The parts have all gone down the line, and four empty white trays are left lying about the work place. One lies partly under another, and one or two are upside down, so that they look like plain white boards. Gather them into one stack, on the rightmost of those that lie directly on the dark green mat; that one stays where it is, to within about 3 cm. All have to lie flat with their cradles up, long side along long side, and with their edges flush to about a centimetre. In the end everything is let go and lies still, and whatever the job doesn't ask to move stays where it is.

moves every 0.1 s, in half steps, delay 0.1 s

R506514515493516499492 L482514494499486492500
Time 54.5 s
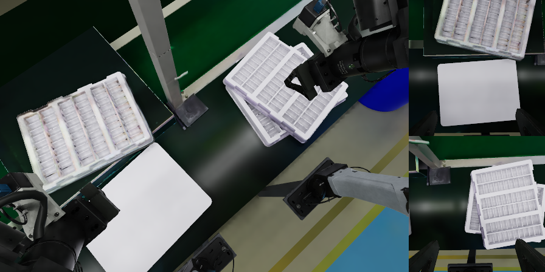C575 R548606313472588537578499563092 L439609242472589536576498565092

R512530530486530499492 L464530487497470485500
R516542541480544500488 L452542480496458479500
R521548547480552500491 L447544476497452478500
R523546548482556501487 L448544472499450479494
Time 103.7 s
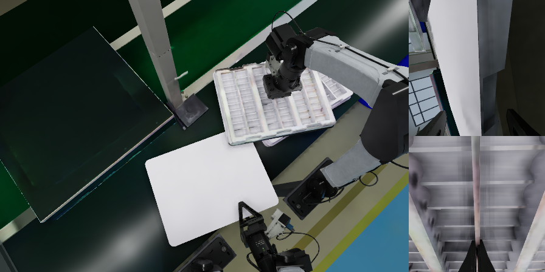C575 R552667327503600498598497519004 L525681238468551580515586451061

R524446531506484502497 L500500500500500500460
R542452553510472503497 L500502497497500500465
R560464560509462505497 L498502496496500502468
R568474559506458502497 L498504496496500502468
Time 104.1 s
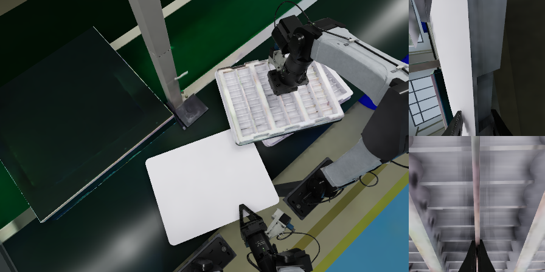C575 R556662329503600497596498526004 L525681239468550581516587453034

R568480556504452501497 L498486496496500502468
R566480555504450501497 L498468496
R545490540504462501497 L499442502
R526500525507476501497 L503428505496500499469
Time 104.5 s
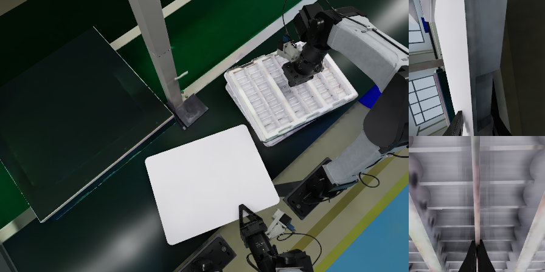C575 R566661336502600497589499545004 L524677239468549581515587453031

R513504515506488499497 L508436506495500496471
R510508510504494501497 L509434512495502496472
R510514503 L508428519497502498473
R509516502 L508430519497500498474
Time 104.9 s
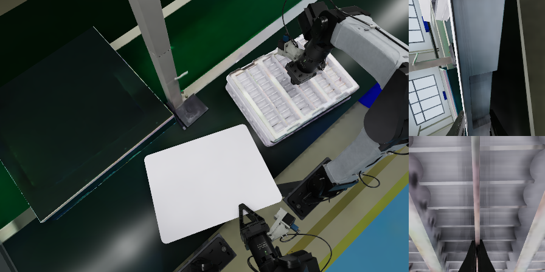C575 R568663338502600499585499553004 L522666240468550580515587452027

R509514502 L507428523498502499475
R509512502 L503428525500502500476
R508510503 L502428527500502500477
R508506503 L505448519500502500478
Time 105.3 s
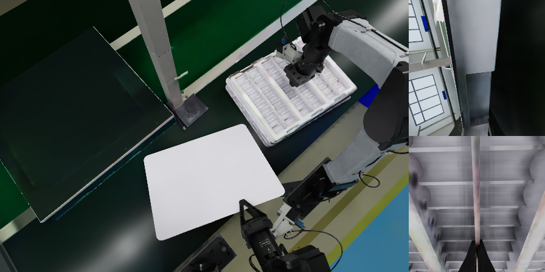C575 R568665338502600499585499553004 L521655244468551580516586451023

R508502503 L504456508500502500479
R509502502 L500454503502504501480
R509502502 L502450504506502499480
R506500502 L505452507507502498480
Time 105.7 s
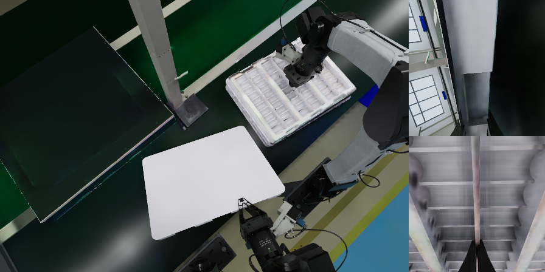C575 R568666338502600499585499553004 L520650244468553578515585449021

R506500502 L505456507506502499490
R505500504 L505458507507502498490
R506500502 L505458507507500498490
R504500501 L505460507507500498490
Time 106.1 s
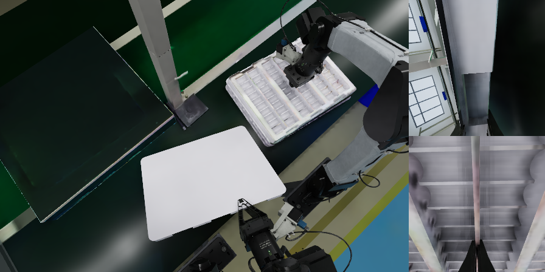C575 R568666338502600499585499553004 L519646244468553578515584448021

L505460507507500498490
L507464508508500496490
L508470509508500496490
L508474509507500498490
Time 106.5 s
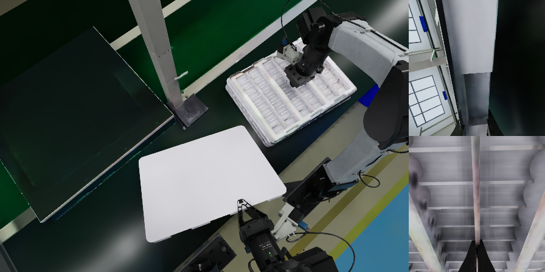C575 R569666338502600499585499553004 L518644243468554578515584448021

L508474509508500499490
L508474509508500499490
L508476509508502499490
L507480508508500499490
L502486507507500501490
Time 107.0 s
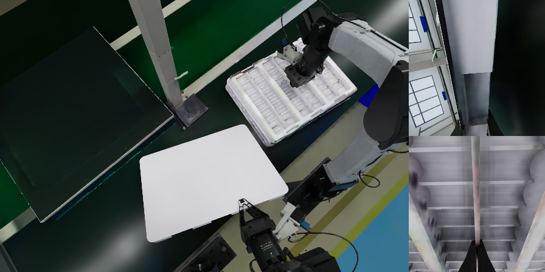C575 R569667338502600499585498553004 L519643244468553578516584449021

L502488504
L500494503
hold
hold
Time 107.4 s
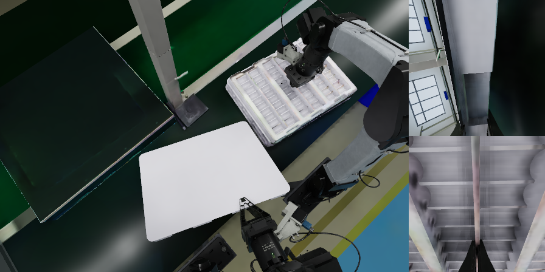C575 R569667338502600499585498553004 L519641245468551580515586451021

hold
hold
hold
R499500502501500498535 L492474497493498492490
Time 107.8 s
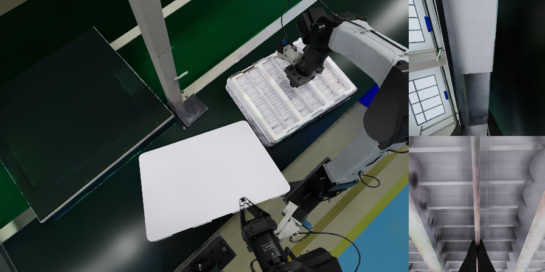C575 R569667338502600499585498553004 L519641245468551580516586452021

R499500502501500498535 L482446496488496486490
R500500500500500500521 L477426494486494476490
L483448492486498482490
L483456486486502482490
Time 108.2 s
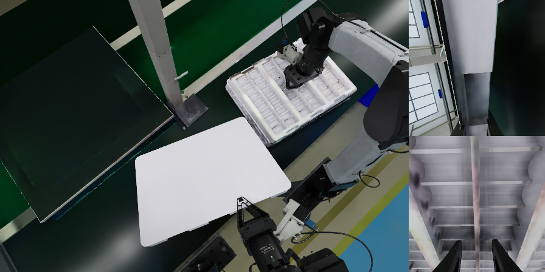C575 R569667338502600500585498553038 L516631245470555578525584451021

L476454482485504480490
L468436480485504473490
L480454484489506479490
R499490502 L488456486495512473490
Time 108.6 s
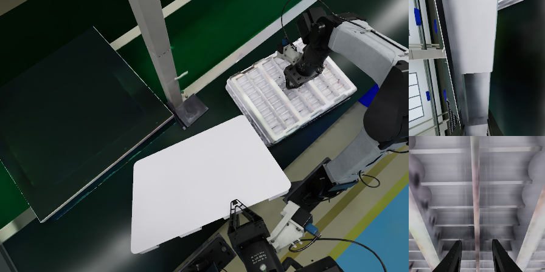C575 R569667338502600500585498553038 L512620243476560576535578449021

R499482502 L491450485501516470490
R498468506 L503440492512520461490
R497454513 L517442501521522460490
R497430520507500501500 L531456509523520467490
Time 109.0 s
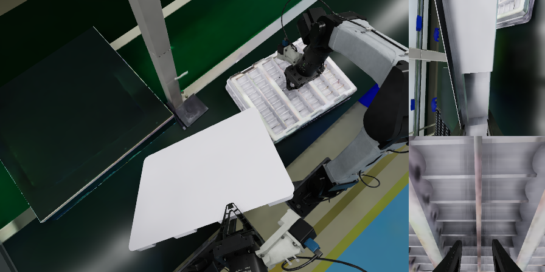C575 R569665337503600497585499553038 L510610242492558581549573452021

R496416518507500501500 L539466515524518473490
R498404519509502502500 L540480516522516479490
R501396518512504501500 L539494515518514486490
R501402518512504501500 L535502514515510491490
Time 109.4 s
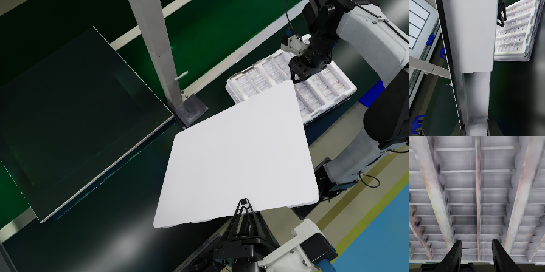C575 R569654337503600496585500553038 L516600246510542590563567461021

R512406514520516503500 L541502519517508485490
R523408510528530504500 L547500524523508477490
R533404503532540505500 L549502528524506473490
R536398500536544506500 L544510532521506476490
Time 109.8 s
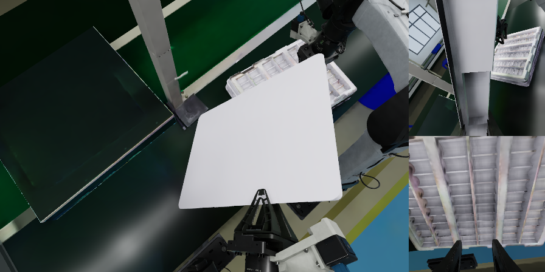C575 R571643339502600502589497546038 L524596250517526595574560470021

R538398497536546506500 L540518536520504475490
R539404492535548504500 L542522538518508474490
R540408491535548504500 L539528544517512472490
R541410489535548504500 L540530549516516470490
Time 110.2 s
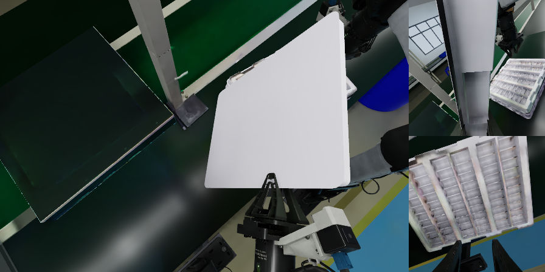C575 R577630337501598518597494525038 L527594257515507599588544484021

R543412488536548506500 L535534563513522470490
R544414489536548506500 L531532570512528469490
R543418488535546504500 L522528573506534467490
R541424486532544505500 L521524570502540466490
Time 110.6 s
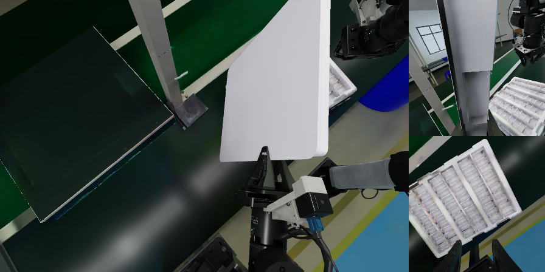C575 R583618335504594533600495502038 L526595270511493599596527491021

R532438492528534504500 L527522547500542474490
R521454499519524502500 L524510541496542469490
R512470501513514500500 L514508547493542464490
R509476505508510499500 L513502538495536468490
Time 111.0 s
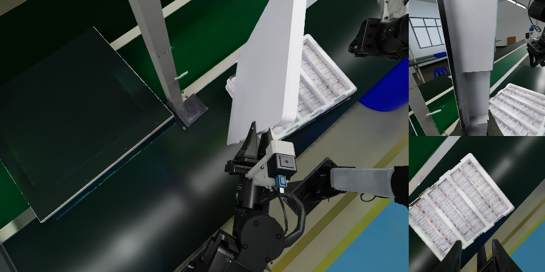C575 R587612333508591541599497487038 L523598281516493599598514486021

R508478503508508499500 L513482535495536461490
R506478505508506499500 L510462536499536453490
R506478505508506499500 L504458541496534446490
R505478504508504499500 L508468539494532447490
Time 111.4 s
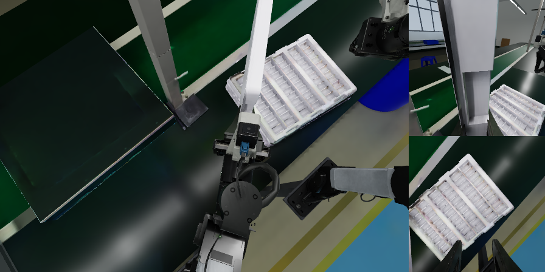C575 R588611333509590542599497485038 L517602292520498598598491480021

R504484501506502499500 L517472534493530444490
R503490500 L522470530494528442490
R502494501 L526472525494524442490
L530474523494522442490
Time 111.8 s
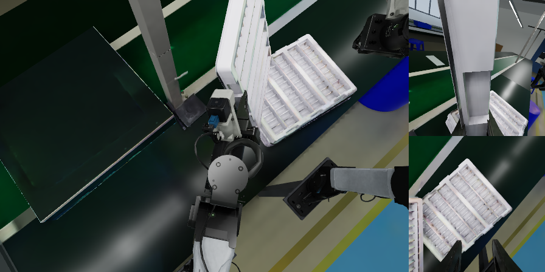C575 R588610334510589544599498483038 L515602300523499597590463478021

L534482522497518442490
L538486520497516442490
L545500517494512442490
L553508514494510442490
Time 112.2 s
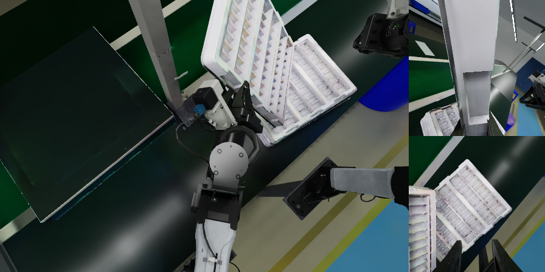C575 R588609334510589544599498483038 L517603304524497597577440479021

L557520509494508442490
L555534505492506443490
L551560497488504445490
L547584491482502448490
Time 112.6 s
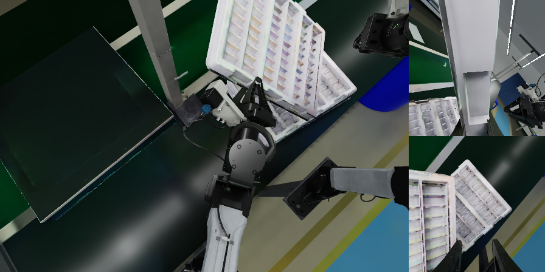C575 R588609334510589544599498483038 L525606308522492597554418481021

L536578490484504462490
L530580485484502465490
L529578479487502465490
L531582476486504466490
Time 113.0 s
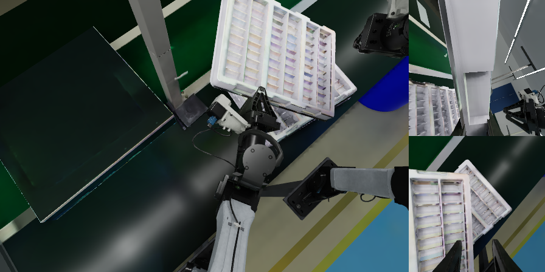C575 R588609334510589544599498483038 L529617307517495598536408489021

L527594473483504469490
L522592469483502469490
L522590466484502472490
L518566474489504479490
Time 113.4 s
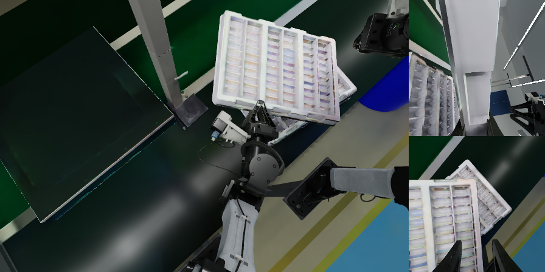C575 R588609334510589544599498483038 L532630304514500599522402497021

L514556473491506483490
L512546471492506484490
L513550470491506485490
L515546471491508488490
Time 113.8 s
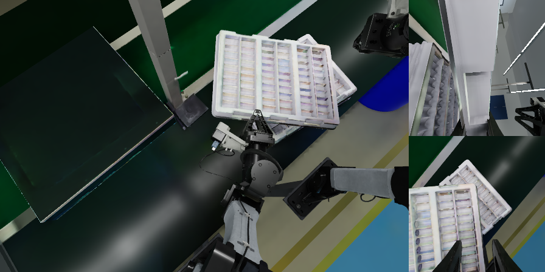C575 R588609334510589544599498483038 L532639302511504599513401502021

L513538474493508489490
L514532475495508491490
L516528477496510492490
L516528480496510492490
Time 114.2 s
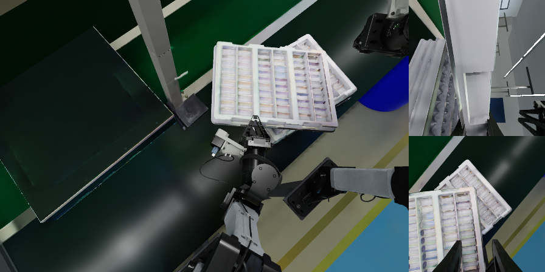C575 R588609334510589544599497483038 L532644300509506599508400506021

L514526478495510493490
L517526478495510493490
L516522480497510495490
L516518482498512496490
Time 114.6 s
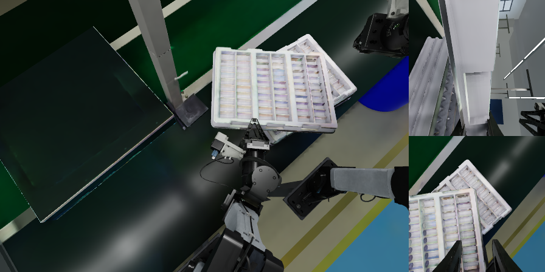C575 R588609334510589544599497483038 L532646299508508599504400507021

L515514484498512499490
L515510484500512500490
L515510484500512500490
L515510484500512500490
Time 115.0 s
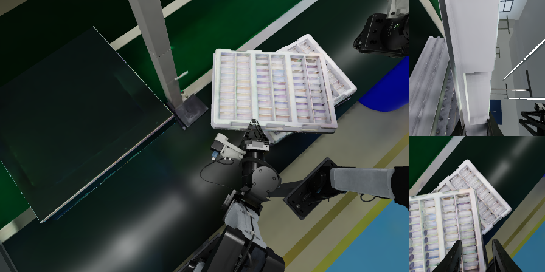C575 R588609334510589544599497483038 L532647299508508599503400507021

L515510484497512500490
L515508487497510500490
L516502492500510500490
L511498496500508500490
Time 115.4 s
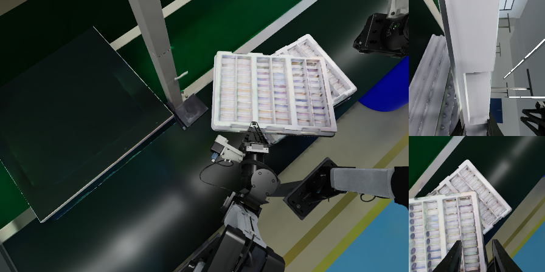C575 R588609334510589544599497483038 L532648297510509599504400508021

L507496498
L503496500
L500496500
L497496500
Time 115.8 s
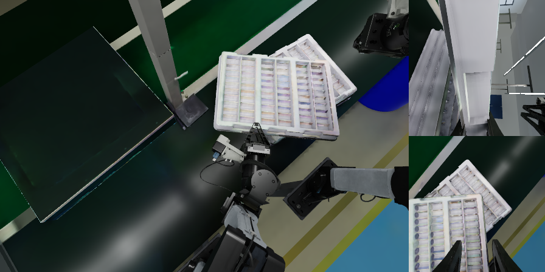C575 R588609334510589544599497483038 L534649297513509599504400509021

L497496500
L497496500
L497496500
L497496500
L497496500
L497496500
L497496500
R472510493490500503500 L498496499
R443520488482498504500
R427528486475498506500
R425542489471500505500
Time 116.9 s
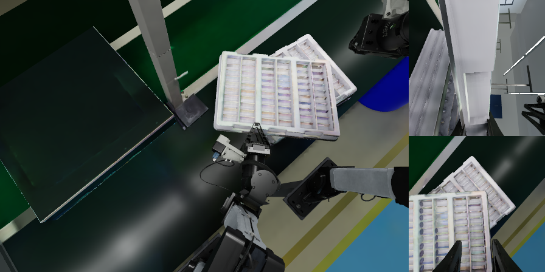C575 R583609332507591542599499486038 L534648297513509599504400508021

R426548488468502503500
R430546486469504501500
R433550488470504499500
R433556488470504499500
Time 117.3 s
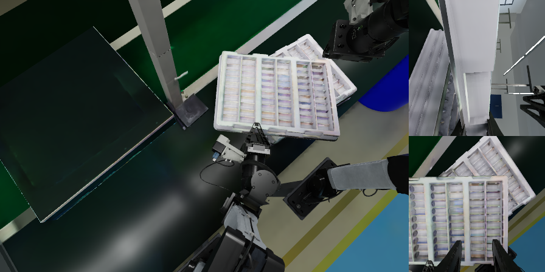C575 R571615330503596528599500490038 L534648297513509599504400508021

R436558488470504499500
R437566486469502501500
R437570483468502503500
R439572480468500503500
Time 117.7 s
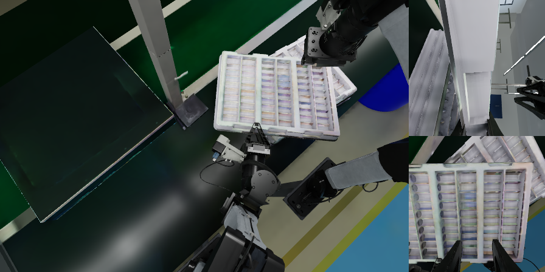C575 R561622329502599516600499491038 L534648297513508599504400508021

R443586476464500500500
R448596472462500500500
R459586475466502498500
R473582476468502498500
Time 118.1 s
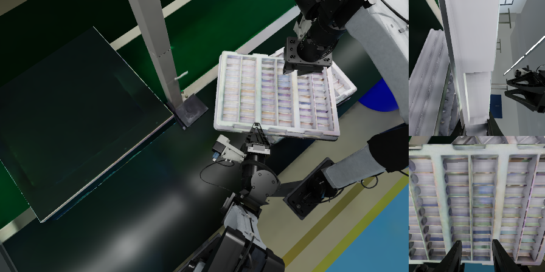C575 R552631328500600503600500493038 L534648297513508599504400508021

R484576478473502499500
R490574477474500497500
R494560478477500497500
R496554479482500496500
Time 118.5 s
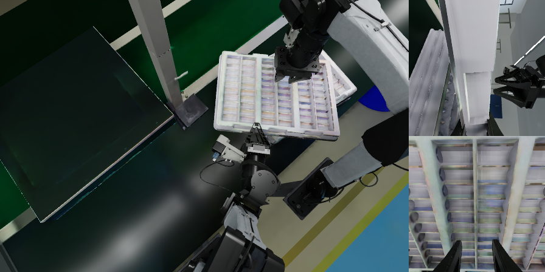C575 R550639327499600495600501492038 L534648297513508599504400508021

R498552480485500496500
R500548480487500495500
R500544480487500495500
R500542480488500496500
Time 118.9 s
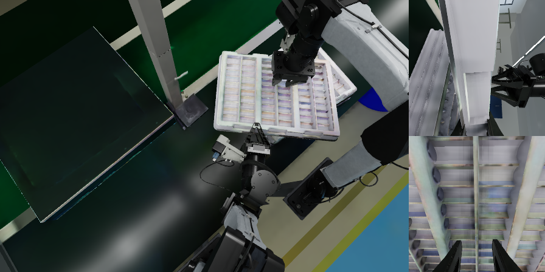C575 R550644327499600493600501492038 L534648297513509599504400508021

R500542480488500496500
R502542478488500496500
R502540478489500494500
R502534478489500494500
